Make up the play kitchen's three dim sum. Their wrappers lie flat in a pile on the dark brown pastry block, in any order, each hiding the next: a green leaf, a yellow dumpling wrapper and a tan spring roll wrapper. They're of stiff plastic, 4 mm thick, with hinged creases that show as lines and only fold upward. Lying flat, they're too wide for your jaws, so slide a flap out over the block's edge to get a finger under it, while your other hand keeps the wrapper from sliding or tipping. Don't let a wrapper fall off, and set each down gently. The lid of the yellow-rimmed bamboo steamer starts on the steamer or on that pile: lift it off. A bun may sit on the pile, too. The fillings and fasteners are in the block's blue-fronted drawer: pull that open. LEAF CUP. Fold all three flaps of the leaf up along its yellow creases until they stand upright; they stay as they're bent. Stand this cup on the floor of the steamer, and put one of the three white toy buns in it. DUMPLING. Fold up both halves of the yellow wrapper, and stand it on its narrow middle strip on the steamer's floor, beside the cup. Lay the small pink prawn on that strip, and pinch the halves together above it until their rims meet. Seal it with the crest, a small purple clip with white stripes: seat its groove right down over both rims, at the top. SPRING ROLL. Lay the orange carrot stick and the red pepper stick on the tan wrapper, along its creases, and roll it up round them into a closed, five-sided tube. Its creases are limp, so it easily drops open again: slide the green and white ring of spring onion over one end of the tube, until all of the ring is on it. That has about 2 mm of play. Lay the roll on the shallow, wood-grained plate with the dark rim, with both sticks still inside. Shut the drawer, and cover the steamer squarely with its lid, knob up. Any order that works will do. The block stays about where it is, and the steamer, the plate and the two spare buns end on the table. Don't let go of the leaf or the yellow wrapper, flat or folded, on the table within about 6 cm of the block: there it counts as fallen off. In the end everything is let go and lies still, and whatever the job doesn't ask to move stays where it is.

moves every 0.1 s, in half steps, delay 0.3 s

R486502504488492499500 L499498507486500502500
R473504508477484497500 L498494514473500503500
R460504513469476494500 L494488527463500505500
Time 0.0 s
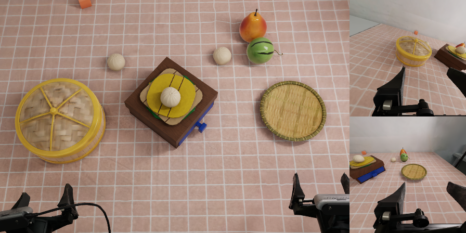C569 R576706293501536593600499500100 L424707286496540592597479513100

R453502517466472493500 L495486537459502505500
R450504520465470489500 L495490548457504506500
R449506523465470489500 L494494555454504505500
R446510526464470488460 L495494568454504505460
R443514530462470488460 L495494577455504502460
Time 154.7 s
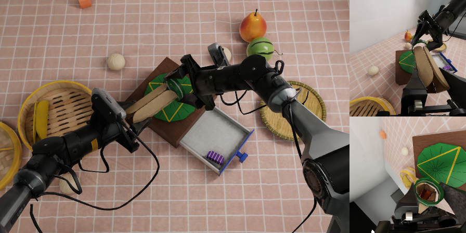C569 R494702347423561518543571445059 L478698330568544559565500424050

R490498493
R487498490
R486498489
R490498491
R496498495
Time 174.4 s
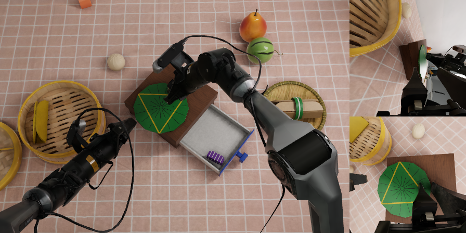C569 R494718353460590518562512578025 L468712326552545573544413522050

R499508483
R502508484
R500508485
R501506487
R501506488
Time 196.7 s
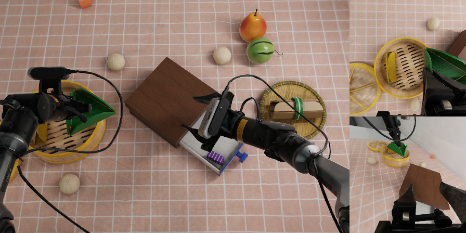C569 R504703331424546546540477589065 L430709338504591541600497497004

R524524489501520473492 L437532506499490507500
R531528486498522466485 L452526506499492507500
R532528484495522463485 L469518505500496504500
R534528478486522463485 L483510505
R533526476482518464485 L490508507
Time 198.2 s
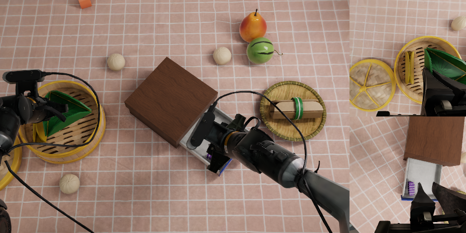C569 R520718317479592534549479585028 L414714339495591540600503506004

R509512485481500496500
R507510486481498496500
R504508485481498497500
R504508485479498498500
R503508488482498499500
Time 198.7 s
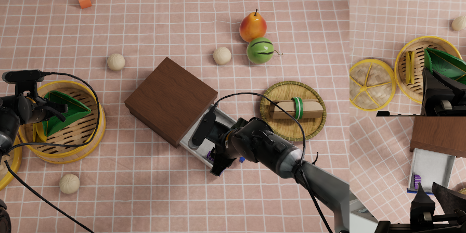C569 R522720312483597519549491587028 L414714339494591540600503507004

R503506492488498499500
R502506499
R501504502
R502504504
R502504504
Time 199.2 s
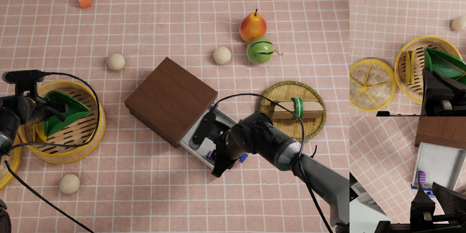C569 R523720309484598508549501587028 L414714339494591540600503507004

R501504502
hold
hold
hold
hold
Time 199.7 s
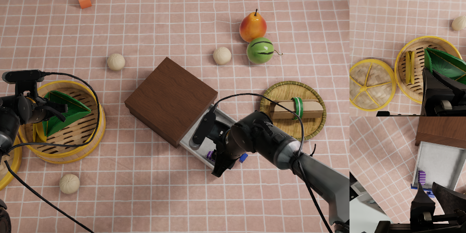C569 R523721310485599507548501588028 L414714339494591540600503507004

R497522503 L498526501500500496500
R496540506 L499544503500498491500
R496540506 L499544503500498491500
R499534503 L500544500499498494500
R500526500 L503538501
R500522500 L504536498
R499520498500502500500 L504532498
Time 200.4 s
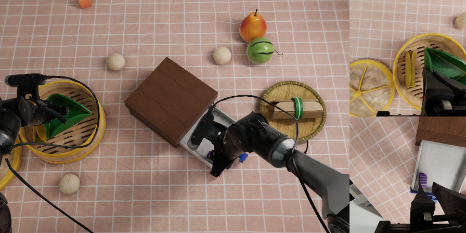C569 R522725311485599507548501588028 L414719339496592540600501506004

R501518497 L504526498
R501514497 L504518498
R501516497 L504516498
R501518497 L504518498
R501520497 L504520498
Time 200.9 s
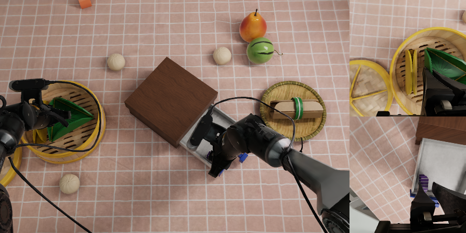C569 R522729311484598507548501588028 L413725339497592540600501506004

R501518497 L503520497
R500514496 L503514497
R500510496 L503508497
R502508495500500500495 L503504497501498497514
R502506495500500500495 L503504497501496497514
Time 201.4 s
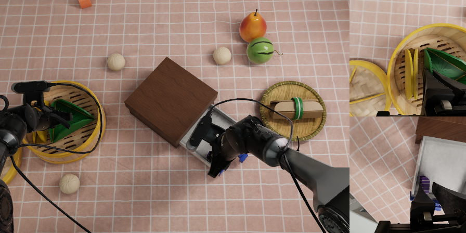C569 R522731312484598507549501587028 L413728340497591540600501506004

R502506495500500500490 L503502497499498498508
R502504495500500500490
R500504496500500500490
R501502497500500500491
R501502497500500500495
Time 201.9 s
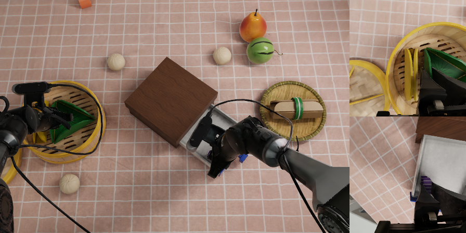C569 R522732311484598508549501587019 L414729340497591541600500506017

R501502497500500500495
R501502497500500500495
R501502497499500498505
hold
hold
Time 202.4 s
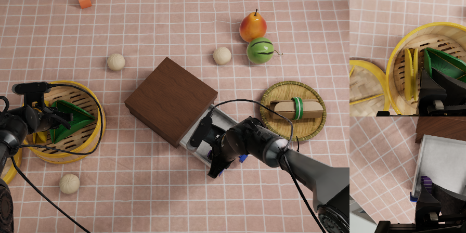C569 R522732311484598508549501587018 L414729339497591541600500506017

hold
hold
R496490506500506500500 L501472502
R491480510500512500500 L501442502
R490480517500524500500 L502418495503500501500
R490482526502534499500 L504406489505502502500
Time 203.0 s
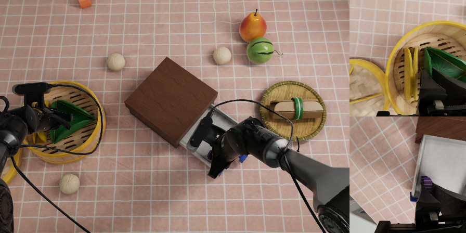C569 R522732311484598508550501587018 L414729339497592540600500507017

R493486523503526501500 L502434490506502504500
R493488523503526501500 L508454468502504504523
R493488523503524501500 L513466446498506505523
R493486525503528501500 L517472431493506505511
R493486525504528500500 L518486422488506503540
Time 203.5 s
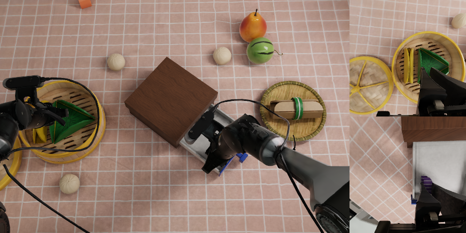C569 R521731313486599509563502578018 L415717337498591540600499508017

R493486525504528500500 L518498418484506503540
R493488525504528500500 L517504416482506504526
R493488525503528503500 L520514417486506502507
R493488525503530503500 L518520418489504500500
R493486525503528501500 L520524421493502499500
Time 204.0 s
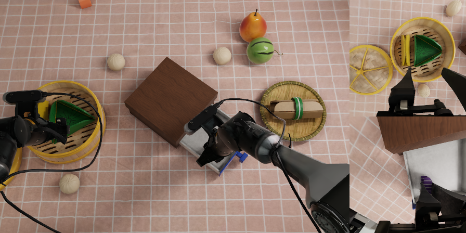C569 R520731316489599512577501563018 L419712322499594535600500504076

R492486527504530500500 L520530426492504501500
R492486527504530500500 L520536428492504501500
R493488525504528500500 L517536435492506501500
R496498519504520500500 L512532442490506502500
R495506518505514502500 L509528450491508504500
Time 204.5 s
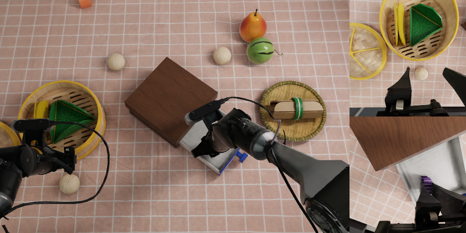C569 R520731319492599514589501546018 L424716305501596527600499502080

R494504516505506502500 L504518470495506504500
R495498513 L500508485
R496498511503500501516 L497502497
R498498510503500501516 L496500502
R498498510503500501510 L496500502
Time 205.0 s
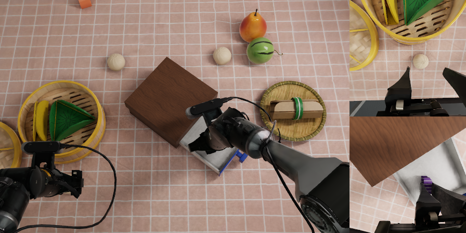C569 R519732321494599516594501534018 L427722294501598520600499499080

R496492511 L496500502
R495492509
R497494508
R497494508
R498494505
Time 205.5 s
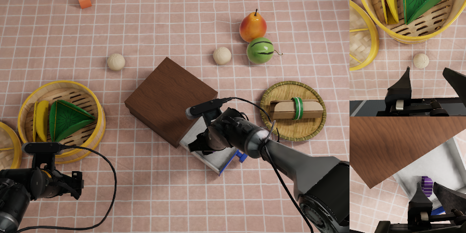C569 R519733321494599515594501534033 L427722293500598520600500498080

R499496503
R501472502
R500452500
R502450499
R507454497493514503524
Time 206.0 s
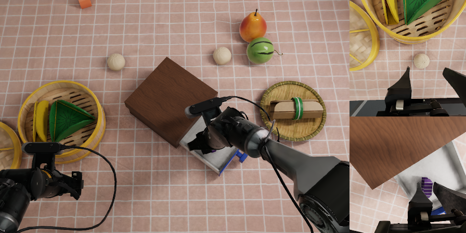C569 R519732322493598516594501534033 L427722293500598521600500498080

R511462495487526506524
R513476494482538508512
R512488492479544512500
R511496491479546512500
R509500490477544512500
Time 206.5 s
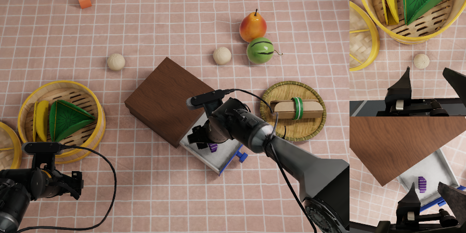C569 R519725323494599516595501531056 L427722293500598521600500498080

R507502490476544511500
R505502491476544511500
R505502491474544511500
R504502489474544511500
R504500489474544511500
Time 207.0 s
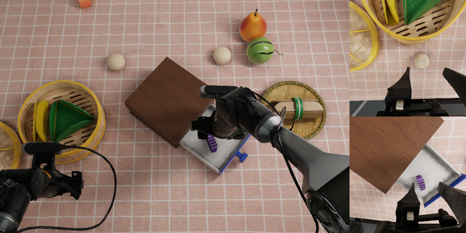C569 R521723323489599506599511498057 L427722293500598521600500498080

R502500490474544510500
R502500490474544511500
R502502490474544511500
R501504488474544511500
R501504488474544511500
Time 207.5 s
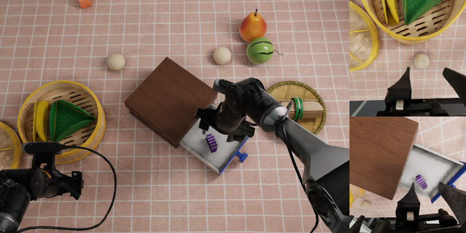C569 R522722324482598497593516467057 L427722293500598521600500498080

R503504488474544511500
R503504488474542511500
R505506487474542510500
R504508485472542510500
R504508485472544510500
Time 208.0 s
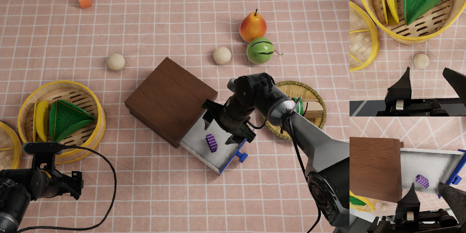C569 R522723324475596492580516442057 L427722293500598521600500498080

R504508485472544510500
R504506485472544510500
R503506488472542510500
R503504488473540512500
R501504488474536511500
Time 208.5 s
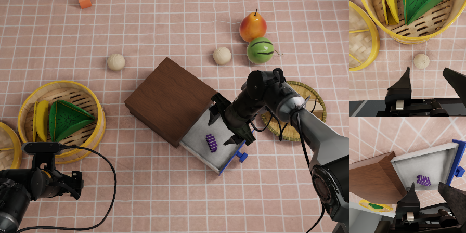C569 R524723325464593489556511418057 L427722293500598521600500498080

R501504487479524507500
R498504486485512505500
R499504483488506503500
R499502483491504504500
R500502485491502504500
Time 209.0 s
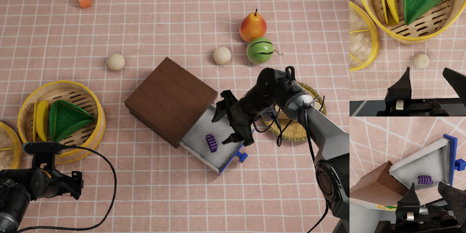C569 R524723325457589488535504407057 L427722293500598521600500498080

R498502486492502501500
R499502487494502501500
R499502492
R498502495
hold
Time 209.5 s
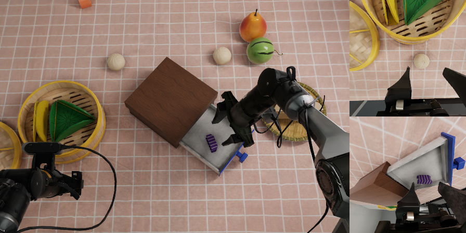C569 R524723324456589486534502406057 L427722293500598521600500498080

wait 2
R490518493501496502500 L501522506
R485534491 L500540511
R487532495 L500540511
R487528499 L501540508
R488520503506498499500 L501536508
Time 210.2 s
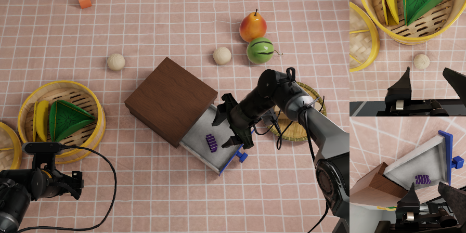C569 R524725323455588484533499406057 L427724294500598522600500498080

R489518505506498499500 L501536506
R491516504 L502532505
R491514504 L502528504
R493510505 L501520502
R493510505 L501520502
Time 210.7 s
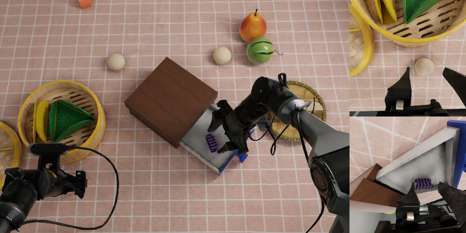C569 R522730321456588483533499406057 L427731296500598522600501498080

R493512505 L501522502
R493514503 L500524500
R495514502 L502520499
R495508504 L502514499
R498504505 L501510497
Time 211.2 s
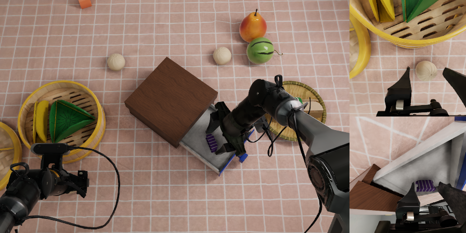C569 R521732321456588484533499406057 L427734297500597522600501498080

R498502505504498500495 L501508497496500500495
R498502505504498500495 L500508496495500498495
R499502507504498500492 L500506496496500500492
R498502505503498501492 L501504497497500499492
R499502503503498501492 L499502498497500499492
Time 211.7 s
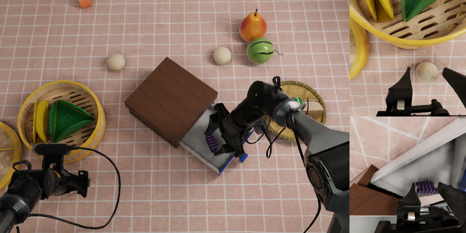C569 R520733321456588484534499406055 L427735297500598522600501498077

R499500503500500500492 L499502498499500498492
R501500502500500500492 L500500500499500498492
R500500500500500500492 L500500500500498500492
R500500500500500500495 L500500500500500500492
R500500500500500500495 L500500500500500500492
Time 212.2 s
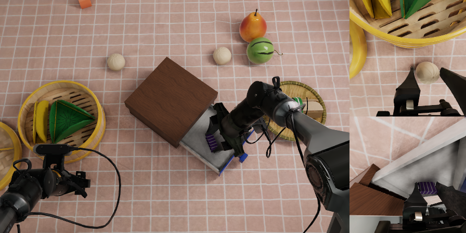C569 R520733321455588484535501406043 L427736297500598521600500497062

R501500502500500500506 L500500500500500500492
L500500500500500500492
L500500500500500500492
L500500500500500500492
L500500500500500500492
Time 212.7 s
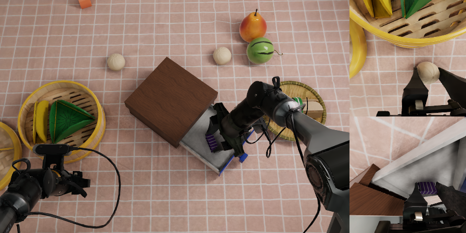C569 R520733321455588484535501406043 L427736297501598521600500498047

L500500500500500500492
L500500500500500500492
L500500500500500500495
L500500500500500500495
L500500500500500500506
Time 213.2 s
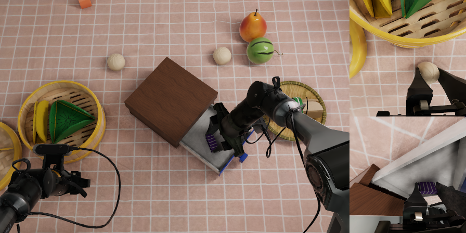C569 R520733321455588484535501406043 L427736297501598521600500498040

hold
hold
hold
R500472500 L501472502
R500444500502498499500 L500444504
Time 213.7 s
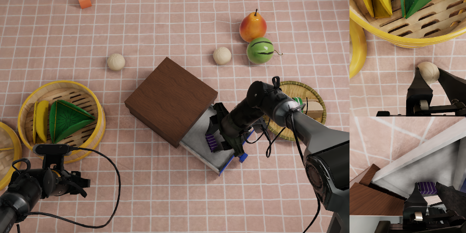C569 R520733321455588484535501406043 L427736297501598521600500498040

R499442498510492498500 L506418513505496498500
R499446498519484498500 L509408520511494495500
R498460496523482497500 L512414523513494494500
R499470498525478498500 L514416531509494491500
R499480498529476496500 L515416539507492490500
R500486500527478497500 L516424541506490489500
